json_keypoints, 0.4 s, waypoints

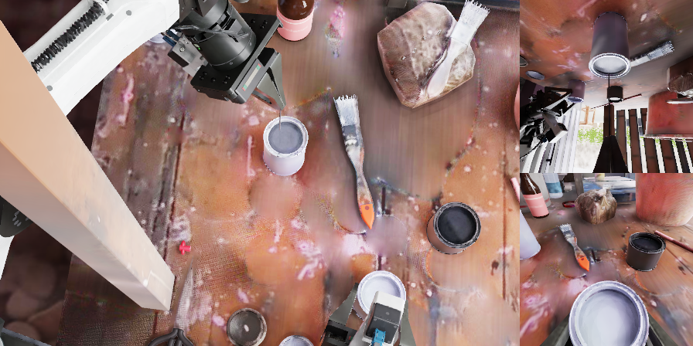R 223 -131 46, 95 -1 -32, 0 -100 1, 57. L 380 60 174, -14 -60 -79, 98 -20 -3, 0. Camera 68 -33 980, 27 10 -96, 34 -94 0
{"right": {"points": [109.4, -129.9, 83.6, 223.3, -92.3, 45.2, 223.0, -169.5, 46.2]}, "left": {"points": [396.8, 131.9, 268.4, 389.4, 58.1, 173.6, 369.8, 62.0, 174.1]}}

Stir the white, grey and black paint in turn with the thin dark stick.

{"right": {"points": [109.2, -130.1, 83.4, 223.0, -73.7, 44.2, 222.8, -187.7, 45.6]}, "left": {"points": [397.3, 131.5, 272.1, 390.2, 57.6, 177.3, 370.6, 61.6, 177.7]}}
